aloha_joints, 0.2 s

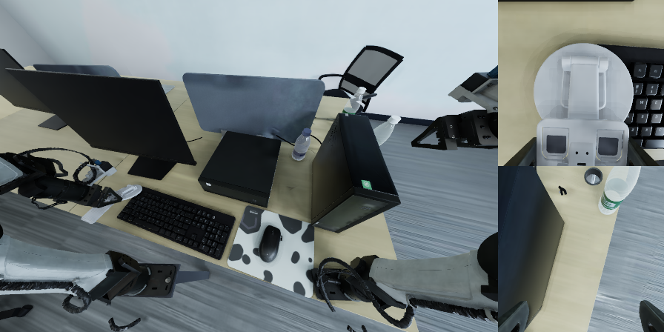R joints -41 89 108 -87 -19 -37, 275 -477 301, 48 1 -88, 1 -100 -1, 94. L joints 48 95 65 -57 17 60, 236 496 73, 25 -16 -96, -24 -97 10, 68. Camera 24 -37 543, 60 3 -80, 2 -100 -3
[0.832, 1.650, 1.133, -1.001, 0.295, 1.049, 0.73, -0.713, 1.555, 1.885, -1.512, -0.328, -0.651, 1.00]

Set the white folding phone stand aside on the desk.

[0.887, 1.759, 1.205, -0.854, 0.297, 1.024, 0.61, -0.713, 1.555, 1.885, -1.512, -0.328, -0.651, 1.00]
